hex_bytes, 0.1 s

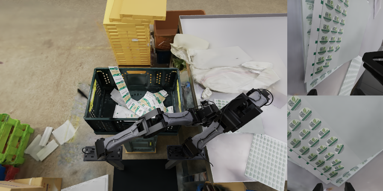R 528 916 355, 1 100 -1, 66 -1 -75, 28. L 435 927 339, 80 59 11, 58 -81 11, 46. Camera 1008, -1 88 48, 100 1 0

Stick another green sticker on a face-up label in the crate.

80180D86C800800800B257EF80A8738007F77FD82F
